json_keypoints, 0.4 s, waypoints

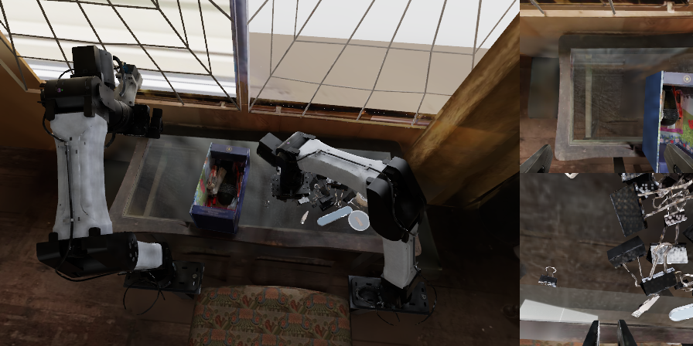R 238 -22 63, -4 -4 -100, 13 -99 4, 17. L 279 355 310, 48 1 -88, -1 -100 -2, 95. Camera -141 46 867, 50 3 -87, 8 -100 2
{"right": {"points": [242.9, -17.1, 183.0, 235.5, -4.1, 62.5, 240.2, -40.4, 63.9]}, "left": {"points": [221.3, 353.7, 415.5, 278.2, 297.8, 309.2, 278.9, 412.3, 311.0]}}

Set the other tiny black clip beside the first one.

{"right": {"points": [241.6, -109.9, 187.6, 230.1, -95.0, 67.7, 249.9, -125.9, 67.6]}, "left": {"points": [221.2, 353.7, 415.6, 278.2, 297.7, 309.3, 278.8, 412.3, 311.0]}}
